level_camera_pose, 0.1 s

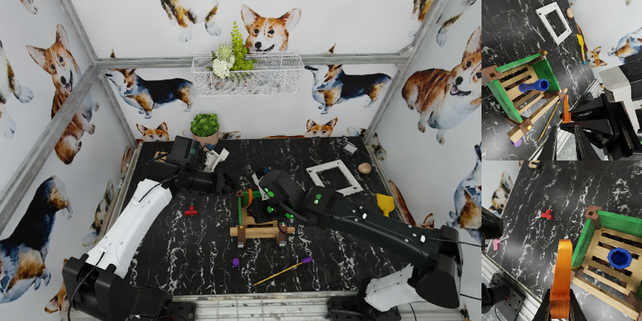R 24 662 365, -56 74 37, 82 42 39, 15. L -28 603 403, 79 58 18, 60 -71 -37, 18. Camera 891, -1 76 64, 100 1 0
R506665341444574537582542539015 L493651351579558518560429463018

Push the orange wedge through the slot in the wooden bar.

R514673335456585531588534532000 L495655347577558526564435459018
